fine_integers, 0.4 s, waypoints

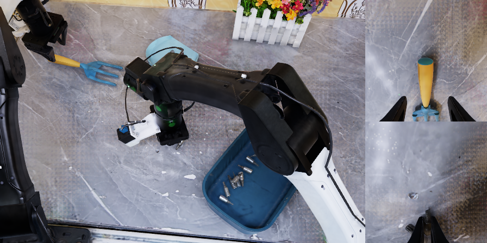R 267 66 13, 0 0 -100, 93 37 0, 9. L 492 403 59, 11 -3 -99, 97 -23 11, 55. Camera -118 -4 726, 52 5 -85, 9 -100 -1
26743,6640,1303,-17643,-25954,28,948,49209,40298,5885,23917,18881,976,5539

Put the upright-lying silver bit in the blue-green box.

26743,6640,9303,-17515,-25769,-1141,0,49195,40308,5981,23912,18853,853,5630
